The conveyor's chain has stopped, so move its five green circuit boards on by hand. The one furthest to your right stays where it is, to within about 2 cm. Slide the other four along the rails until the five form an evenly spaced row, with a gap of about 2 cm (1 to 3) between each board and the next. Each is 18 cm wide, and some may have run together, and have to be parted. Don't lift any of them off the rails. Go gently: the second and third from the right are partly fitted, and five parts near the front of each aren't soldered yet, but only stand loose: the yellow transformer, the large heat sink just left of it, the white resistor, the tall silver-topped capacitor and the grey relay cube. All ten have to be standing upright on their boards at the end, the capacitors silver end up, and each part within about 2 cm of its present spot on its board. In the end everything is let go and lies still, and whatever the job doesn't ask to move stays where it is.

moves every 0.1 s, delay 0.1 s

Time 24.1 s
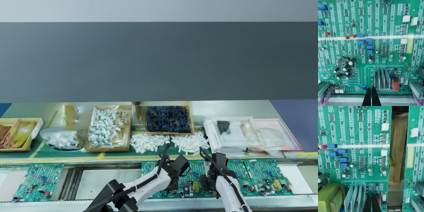C546 R559715321508596526600492499000 L509708317496597523600503503000

R493499500501499503500 L522486506503499498500
R493499500501500503500 L520487505503498499500
R493499500501500503500 L516488506503498499500
R493499500501500503500 L516490506503498499500
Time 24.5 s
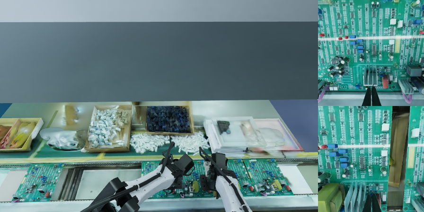C546 R558715321507596526600493499000 L513706317497597523600502503000

R494499500501499503500 L517492506503499499500
R494499500501499503500 L518493505503499499500
R494499500501499503500 L518493505504499499500
R494499500501499503500 L515493506504499498500
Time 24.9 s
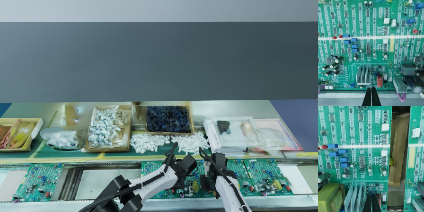C546 R558715321507596526600493499000 L516706316497597523600503503000

R494499500501499503500 L512492507504498498500
R494499500500499503500 L510492507503498499500
R495499500500499503500 L510492507503499499500
R495499501 L511492507503499499500
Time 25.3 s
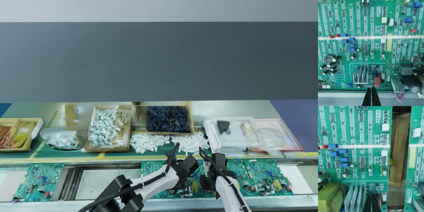C546 R558715321507596526600493499000 L516706316496597523600503504000

R496499501 L510492507503499499500
R496499501 L510492507503499499500
R496499501 L510492506504500499500
R496499501 L510492506504500498500
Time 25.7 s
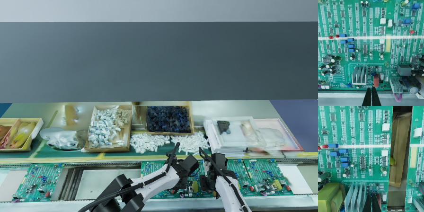C546 R558715321506596526600494499000 L517706316496597523600503504000

R496499501 L510493506503500499500
R496499501 L509493506503499499500
R497499501 L509493506503499499500
R498499501 L509493506503499499500
R498499501 L509493506503499499500
R499499501 L509493506503500499500
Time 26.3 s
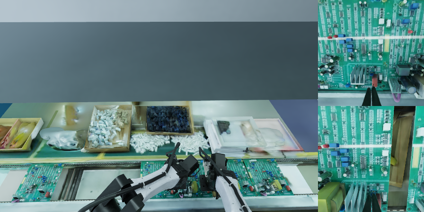C546 R557715321505597526600495500000 L517705316496597524600503504000

R499499501 L507494505
R499499501 L506494504
R499499501 L506494504
R499499501 L506494504
R499499501 L507494504
R499499501 L507494504
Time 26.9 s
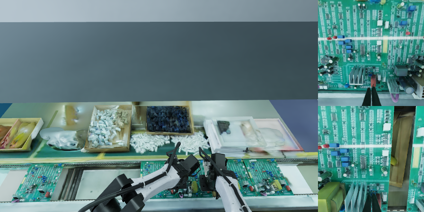C546 R557715321505597526600495500000 L518705317497597524600502504000

L505496503
L504497503
L503497502
L503498502
R500499501 L503497502
R506496501 L503502502
R513494501 L504507503
R516480503 L504514503
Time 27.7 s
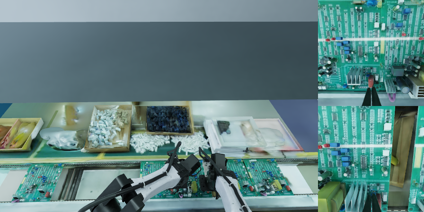C546 R556715320503597525600497500000 L518705317497597525600502504000

R519466507503499498500 L501519501
R521455512505499496500 L497522498
R522451512506499495500 L493523496499499503500
R520460511505498495500 L493519496
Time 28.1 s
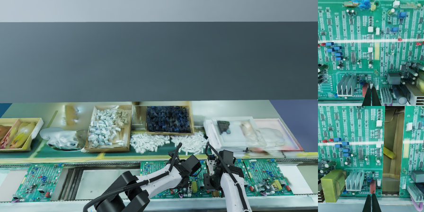C546 R559706319500598522600500498000 L520709319499596527600500504000

R531472510505498495500 L490513496
R542482507503498495500 L487509497
R548487505501498495500 L485508498
R549491504501496495500 L484505498
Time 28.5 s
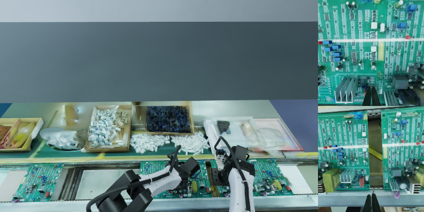C546 R568698321501597525600500496000 L519712318498597526600501504000

R550492504501495495500 L483502500
R551494504501495495500 L484499501
R538494504501494495500 L489500500
R539494503501495495500 L490500500
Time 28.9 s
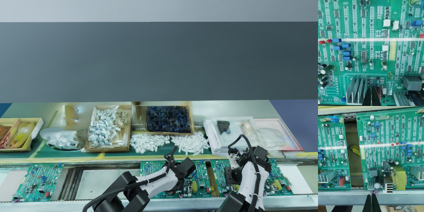C546 R581697322500597525600501496000 L515713318497597525600502505000

R545494503501496495500 L489501500
R553495503501497496500 L486501500
R539496501500497496500 L488502499
R539497501500496495500 L489502498
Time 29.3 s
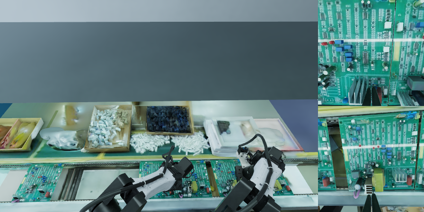C546 R592696323500597526600501497000 L513712318497596526600502504000

R544497501500497495500 L490503498
R550498500500498496500 L489503498
R539499498499498496500 L491502498
R530506498499497496500 L492502498
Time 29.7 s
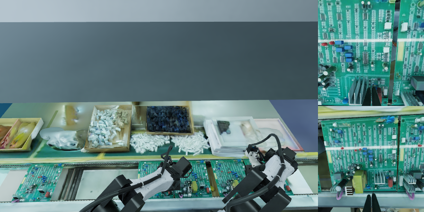C546 R603696324501596527600500498000 L512712318497596526600502504000

R525511498499498497500 L493502498
R524514497499499497500 L493502498
R523512497499499497500 L494502498
R521509497499499496500 L494503498
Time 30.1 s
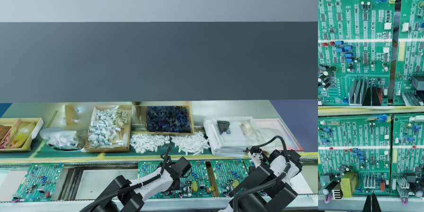C546 R607700324500596527600501499000 L511712318497596526600502504000

R519507497499499496500 L496502498
R516507497499500496500 L496502498
R514508497499500497500 L496502498
R512510496 L496502498
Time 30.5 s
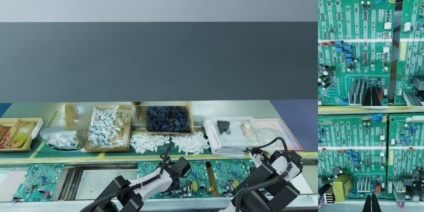C546 R610702325501596528600499500000 L511712318497596526600502504000

R510512494 L496502498
R509512493 L496502498
R507511492 L496502499
R505510492 L497502499
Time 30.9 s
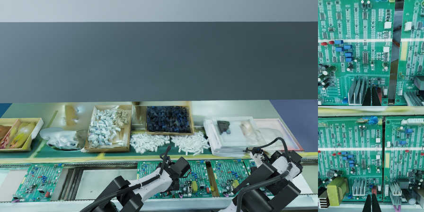C546 R612703326502596529600498500000 L510713318497596526600502504000

R504509492
R504509491
R504509491
R504509491
R504509491
R504509491
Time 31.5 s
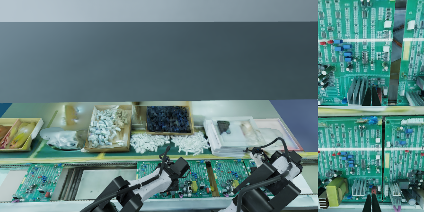C546 R612703326502596529600498500000 L510713318497597526600502504000

R504508493
R503505495
R503503496
R503502496
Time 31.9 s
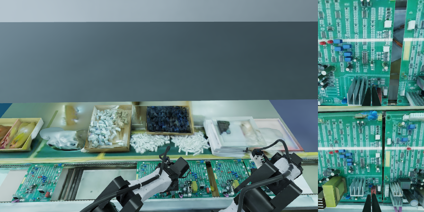C546 R612705325501596528600499500000 L510713317497597526600502504000

R503502497
R502502497
R502502497
R502502497
R502501497
R502501497
R502501497
R502501497
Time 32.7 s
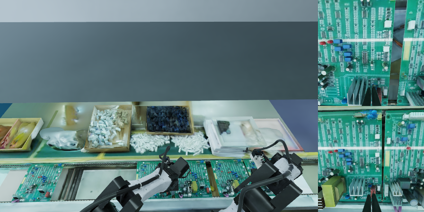C546 R612705324501596528600498500000 L510713317497597526600502504000

R502501497
R502501498
R502501498
R502501498
R502501498
R502506498 L499500500
R503510497 L497499500
R502517496 L503492500
